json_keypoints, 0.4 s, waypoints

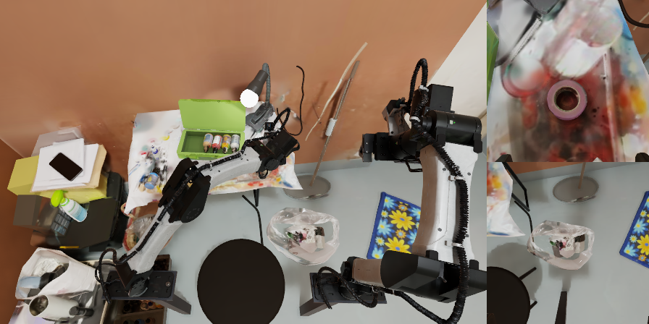R 274 -361 312, 47 -1 -88, -4 -100 -1, 94. L 445 -88 85, 71 -3 -71, -1 -100 3, 74. Camera -136 -17 855, 57 2 -82, 2 -100 -2
{"right": {"points": [217.6, -360.0, 417.9, 276.5, -304.4, 312.6, 272.3, -418.3, 311.8]}, "left": {"points": [360.5, -84.5, 169.6, 445.1, -135.1, 86.5, 445.8, -40.9, 83.4]}}

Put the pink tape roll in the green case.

{"right": {"points": [217.4, -359.9, 418.0, 276.4, -304.3, 312.8, 272.2, -418.2, 311.9]}, "left": {"points": [411.3, -86.3, 126.1, 495.6, -134.8, 41.3, 496.0, -39.9, 40.5]}}
